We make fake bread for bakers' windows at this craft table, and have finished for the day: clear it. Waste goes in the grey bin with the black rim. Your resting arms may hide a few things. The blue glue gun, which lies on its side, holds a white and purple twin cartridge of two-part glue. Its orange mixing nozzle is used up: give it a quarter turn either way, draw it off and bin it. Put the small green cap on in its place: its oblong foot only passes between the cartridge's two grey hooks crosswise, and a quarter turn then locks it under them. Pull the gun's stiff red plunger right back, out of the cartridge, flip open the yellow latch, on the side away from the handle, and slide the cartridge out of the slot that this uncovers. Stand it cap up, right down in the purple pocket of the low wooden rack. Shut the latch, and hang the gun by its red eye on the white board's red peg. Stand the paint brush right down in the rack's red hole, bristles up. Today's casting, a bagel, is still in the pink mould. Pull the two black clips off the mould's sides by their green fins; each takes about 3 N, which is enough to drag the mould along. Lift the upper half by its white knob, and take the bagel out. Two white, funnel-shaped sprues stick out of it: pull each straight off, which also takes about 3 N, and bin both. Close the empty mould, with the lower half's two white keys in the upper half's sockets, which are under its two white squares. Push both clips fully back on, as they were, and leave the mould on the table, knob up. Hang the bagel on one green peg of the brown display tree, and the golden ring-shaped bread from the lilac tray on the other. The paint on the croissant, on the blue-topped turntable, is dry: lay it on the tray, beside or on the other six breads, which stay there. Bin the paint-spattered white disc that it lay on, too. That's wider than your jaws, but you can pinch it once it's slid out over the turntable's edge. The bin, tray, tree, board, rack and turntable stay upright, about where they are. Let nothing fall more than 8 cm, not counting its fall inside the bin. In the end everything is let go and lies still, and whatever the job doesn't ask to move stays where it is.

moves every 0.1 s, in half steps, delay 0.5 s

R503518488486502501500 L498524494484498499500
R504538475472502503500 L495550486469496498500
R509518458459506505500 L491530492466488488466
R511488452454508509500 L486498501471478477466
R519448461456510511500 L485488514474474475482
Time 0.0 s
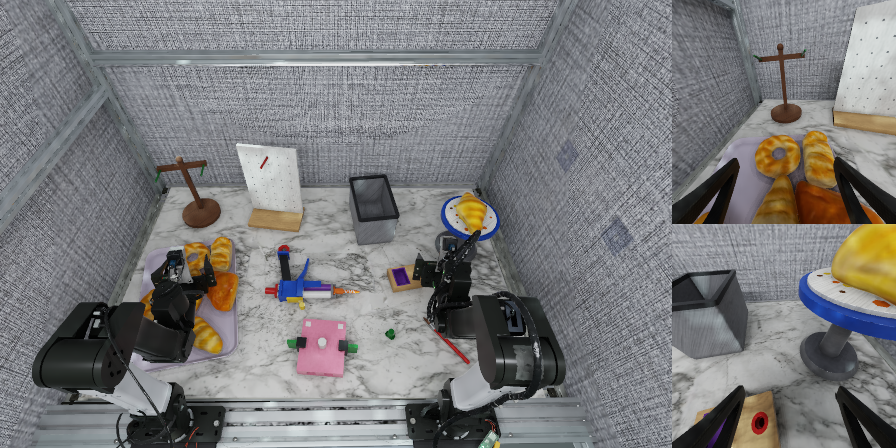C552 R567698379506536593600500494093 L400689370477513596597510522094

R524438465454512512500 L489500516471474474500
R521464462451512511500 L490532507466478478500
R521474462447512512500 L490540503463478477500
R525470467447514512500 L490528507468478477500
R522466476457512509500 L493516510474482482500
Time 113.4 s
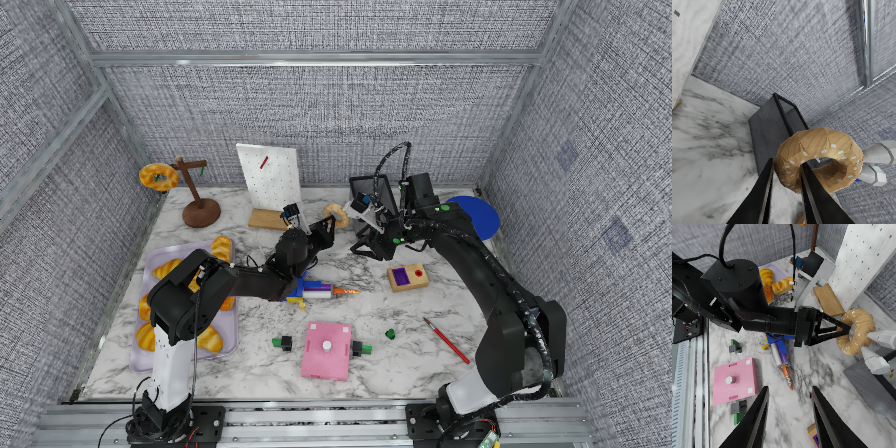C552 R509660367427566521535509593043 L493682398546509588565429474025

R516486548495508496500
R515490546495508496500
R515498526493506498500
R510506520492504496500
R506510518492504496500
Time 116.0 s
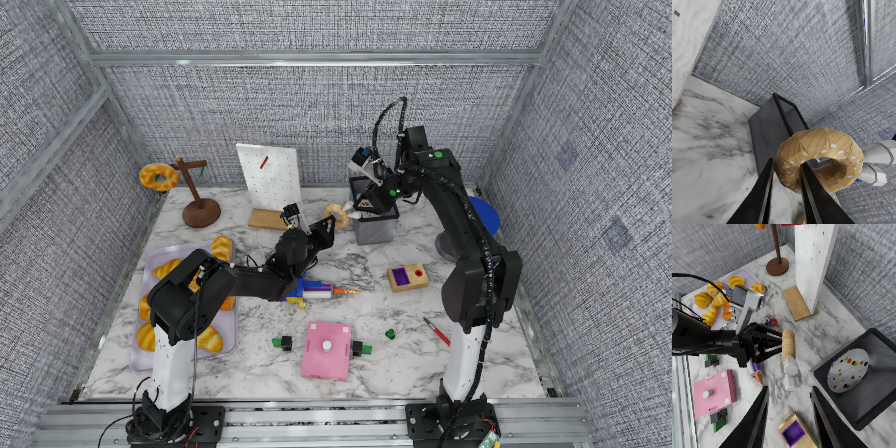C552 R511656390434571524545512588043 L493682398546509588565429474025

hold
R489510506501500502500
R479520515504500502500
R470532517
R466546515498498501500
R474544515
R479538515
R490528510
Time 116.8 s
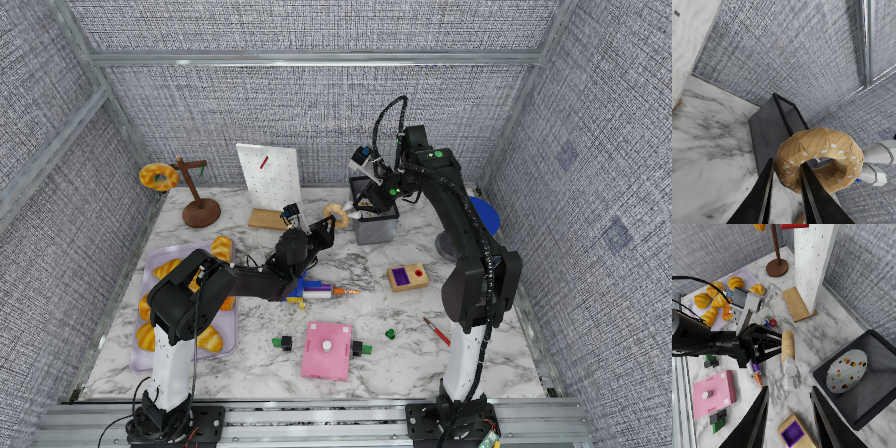C552 R510655391433570526545510589043 L493682398546509588565429474025

R496520505
R500516503
R500516500
R500516500
R500516500
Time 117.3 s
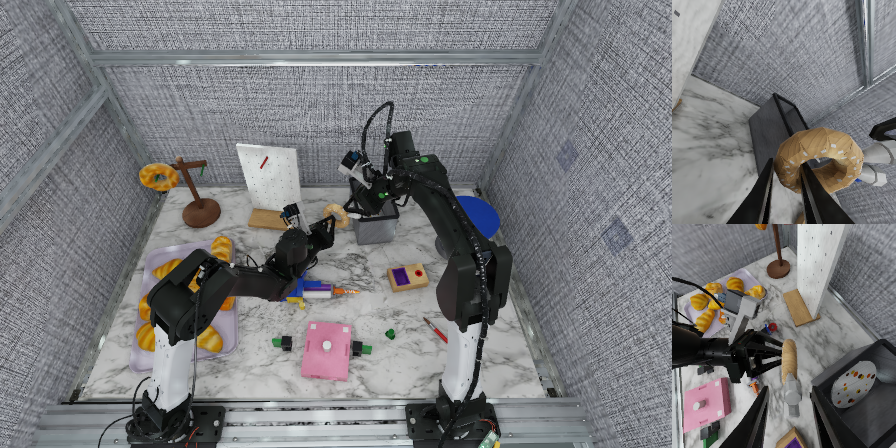C552 R505661393433570525544511589043 L493682398546509588565429474025

R500512500
R500506500
R500504500500500500460
R500502500500500500460
R500500500501500502480
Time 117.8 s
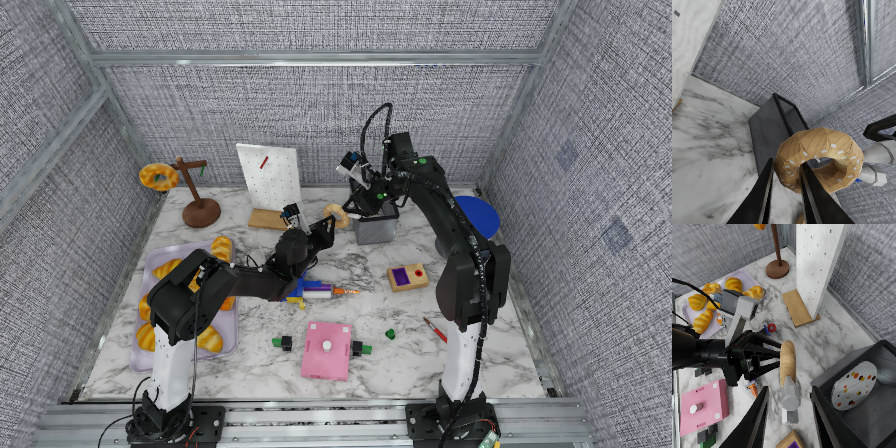C552 R505662393433570525544511589043 L493682398546509588565429474025

R500500500500500500483
R499498498500500500483
R500496497501500502483 L500496500
R502494499 L499500498
R502494499 L496504501500498500490
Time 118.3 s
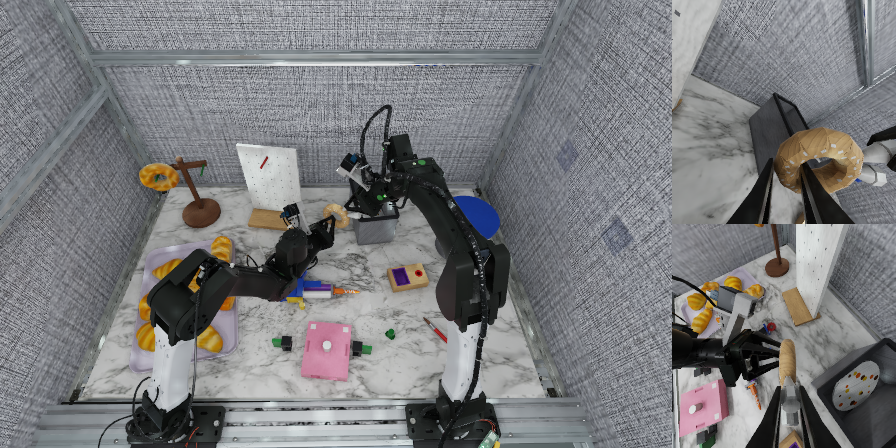C552 R505663393433570525544511589018 L493682398546510588565429474025

R502490499 L494508502498498501490
R503488500503500500490 L494512502
R503486500 L493514500497498502490
R503486500 L494518499
R503484500504500502490 L494522499495498504490
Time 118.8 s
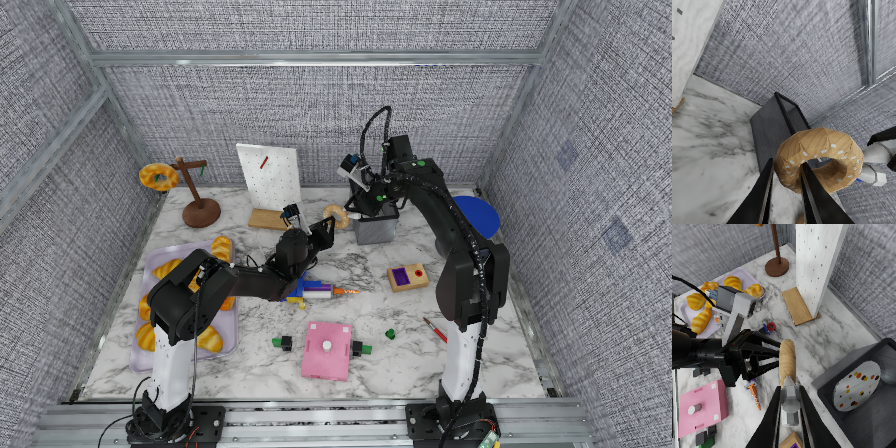C552 R505664393433570525544511589018 L493682398545511588566429475025

R504482502 L493524500495498504490
R504482502 L492526499494498505490
R504480502507500502490 L490530500492496506490
R504478502507500502490 L488534501492496506490
R504478502507500502490 L487536500490496507490
R508472501507500502490 L487536500490496507490
R513466500507500502490 L487536500490496507490
R512466499507500502490 L487536500490496507490
R512462499507500502490 L487536500490496507490
R515456496507500502490 L487536500490496507490
R515456496507500502490 L487536500493496508490
R518452497507500502490 L488534501493496508490
R518452494507500502490 L490530500493498508490
R515456494507498502490 L500514500
R511464492507498502490 L507502500
R510466493507498502490 L507498500
R508468494507496502490 L507498500
R508468494507496502490 L507496500
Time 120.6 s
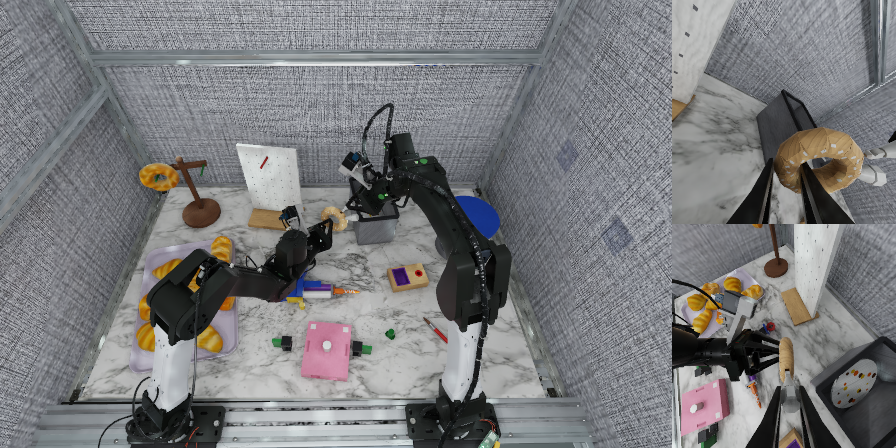C552 R506661393433570526545511589018 L491686398543516589569430479025

R508468494507496502490 L507492500
R504472495505498504490 L507490500
R501478494 L504488499
R498482494 L504490499
R499486496 L503492500
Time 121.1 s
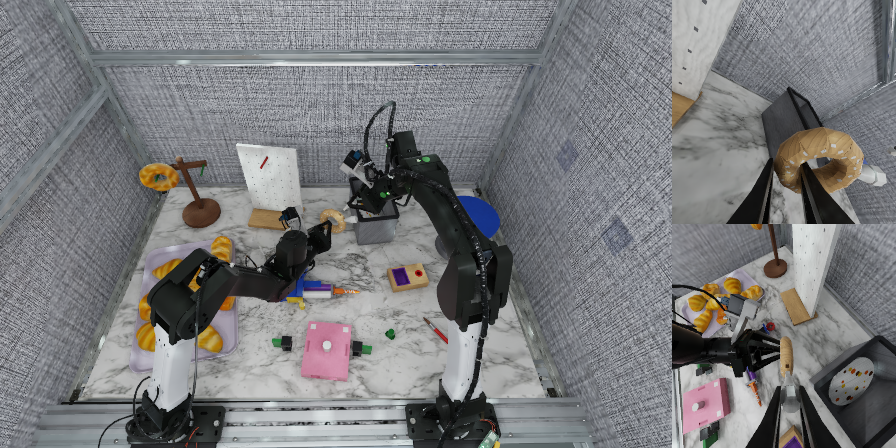C552 R507660393433570526545511589018 L491688398543517589569431480025

R499492498 L503494500
hold
hold
hold
hold
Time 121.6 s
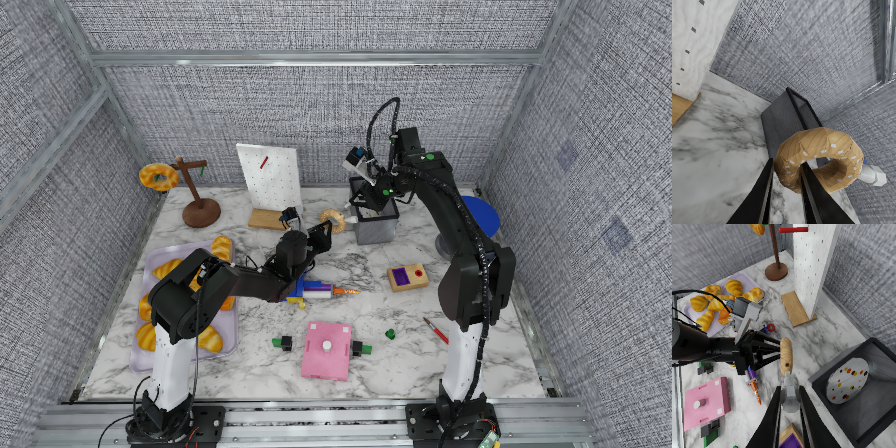C552 R507657393432568526544510589018 L491687398543516589569431479025

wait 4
R514496512499498498490
R527490523496494498490
R539504549499496498490
R542540563496498498490
R540574567490500497490
R523568548490498497490
R517566547497496500490
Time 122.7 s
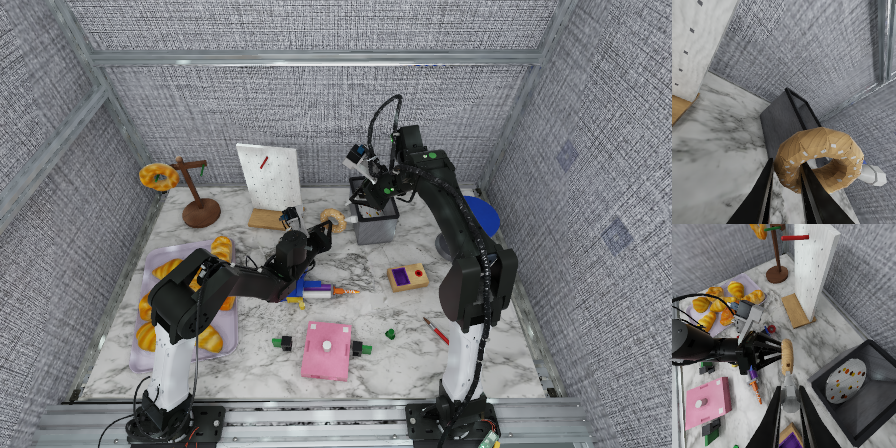C552 R508654393432567528544508589018 L491687398543516589569431479025

R519564549501496502490
R517562552504496502490
R519580563506498501490
R520588567508498501490
R513580558510498500490
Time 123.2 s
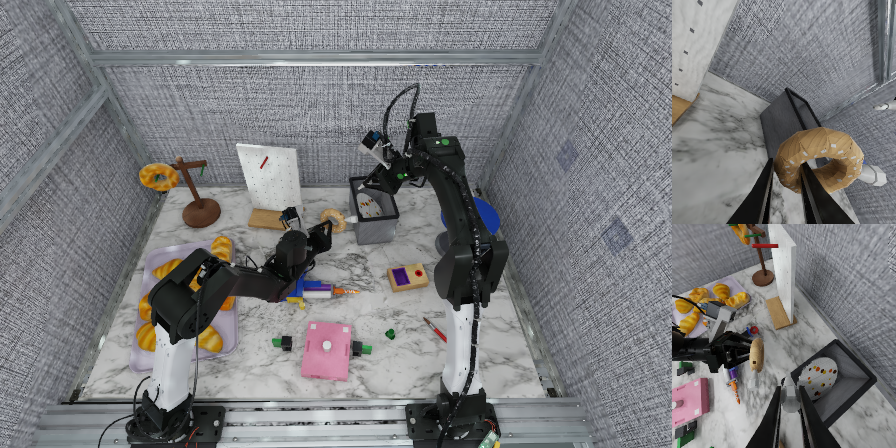C552 R517656406432567531546505589018 L491687398543516589569431479025

R507596537500498500490
R504612519492498499490
R502618506486498501490
R502608499486498501490
R501596494487498500490
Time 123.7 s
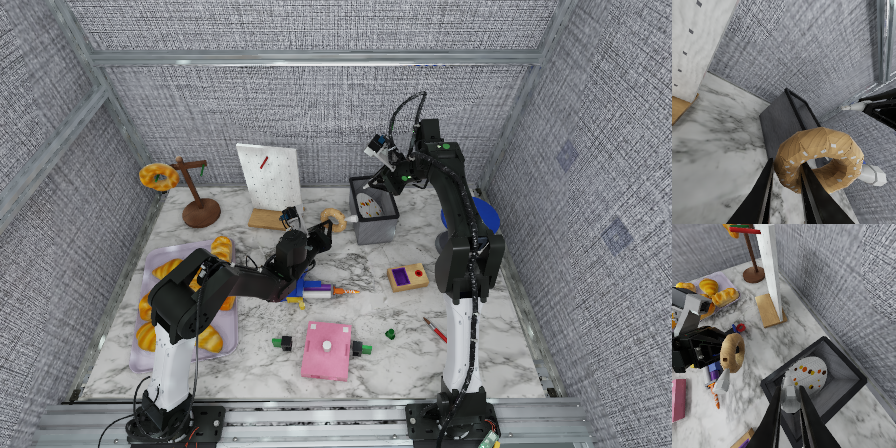C552 R522664415432564535546500589018 L491687398543515589569430479025

R500570497490498500490
R497548500
R497534502
R498534501
R497534500496498501520
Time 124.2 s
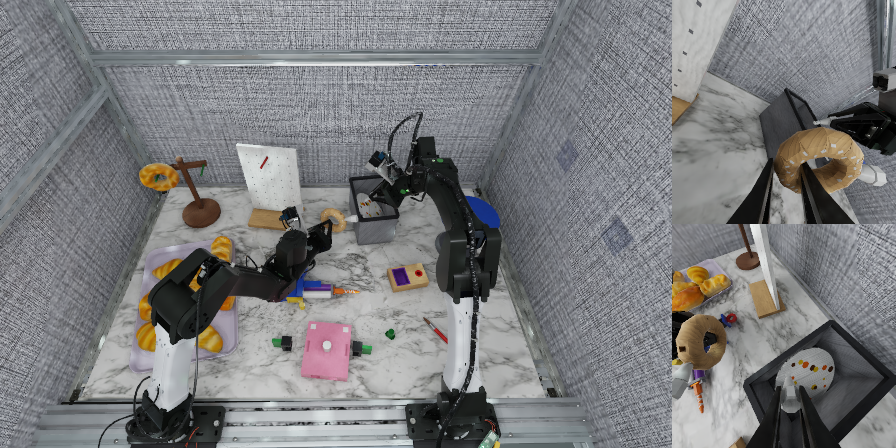C552 R523680415432567531546506589018 L491687398543515589569430479025

R497536500496498501520
R499534498494498499517
R499528498
R499520498
R499510498
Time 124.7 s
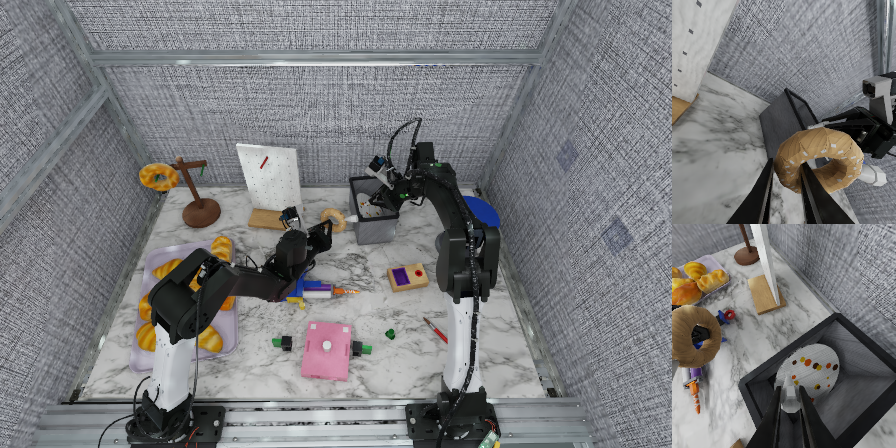C552 R523681415432567531546506589019 L491687398543515589569430479025

R501492477487500500500
R502480459474500499500
R498434464483500500506
R495390479496500501506
R488374464504500502500
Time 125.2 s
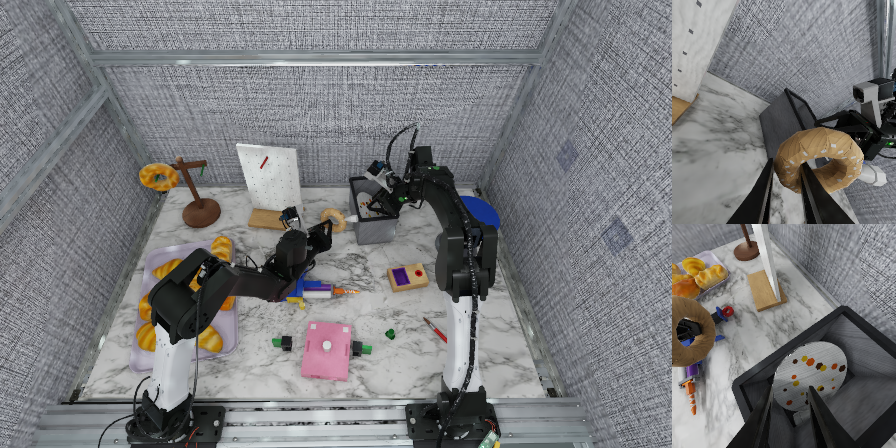C552 R523685415432567529545507589036 L491687398543515589569430479025

R481382444502498503500
R478418414492498503500
R475420399494498502500
R473426406
R475446416498498504500
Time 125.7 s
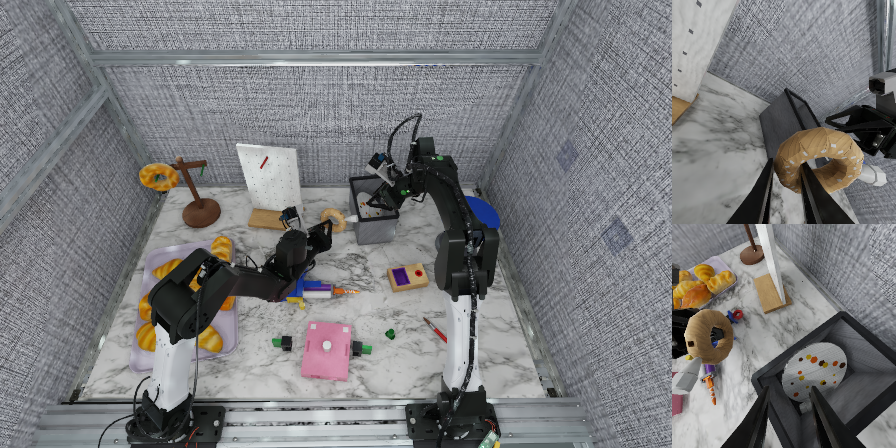C552 R523672413432567528545508589041 L491687398543515589569430479025

R482470429497500502500
R486492438494500502500
R485492449
R485482459501500502500
R486472468
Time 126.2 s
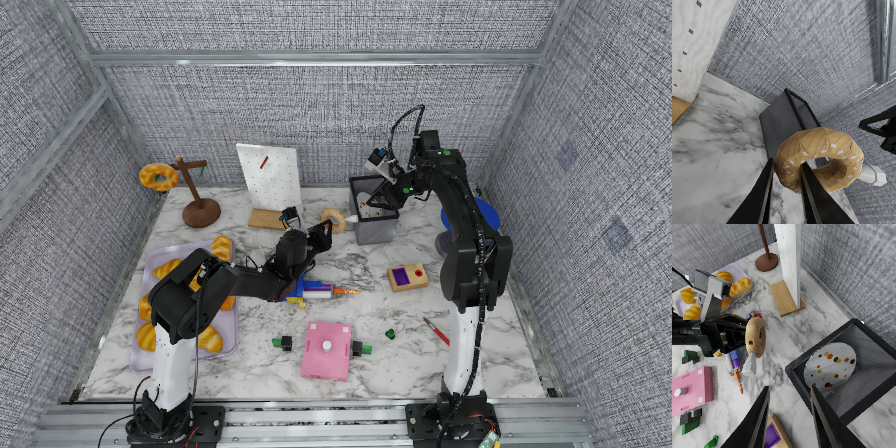C552 R520664399431568523543513589041 L491687398543515589569430479025

R486468481507502502500
R484472485507502502500
R482476486506502501500
R482478489506500501500
R482478489506502501500
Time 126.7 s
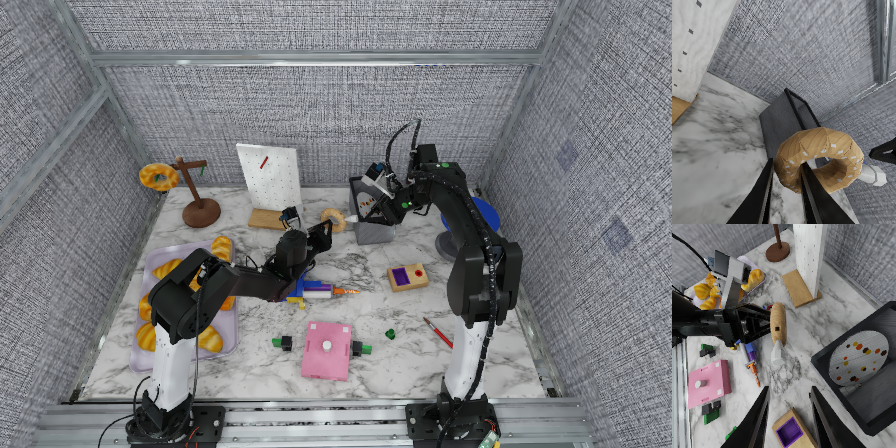C552 R519669390431570518542519588041 L491687398543515589569430479025

R484478489507502500500
R487476490506502501500
R491468492507502500500
R495464494507502500500
R497464492507502500500
